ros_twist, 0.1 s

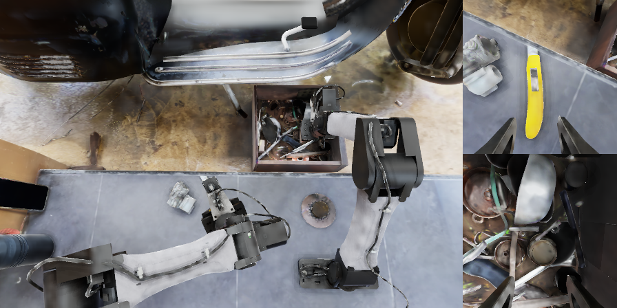R 443 -276 65, 28 -12 -95, 1 -99 13, 56. L 161 36 232, 50 23 -84, 42 -91 0, 46. Camera 88 1 937, 30 1 -95, 1 -100 -1

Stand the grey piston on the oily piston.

right_twist: {linear: {x: 0.000, y: 0.000, z: 0.000}, angular: {x: 0.00, y: 0.00, z: 0.00}}
right_gripper: {position: 0.055}
left_twist: {linear: {x: 0.000, y: 0.000, z: 0.000}, angular: {x: 0.00, y: 0.00, z: 0.00}}
left_gripper: {position: 0.046}
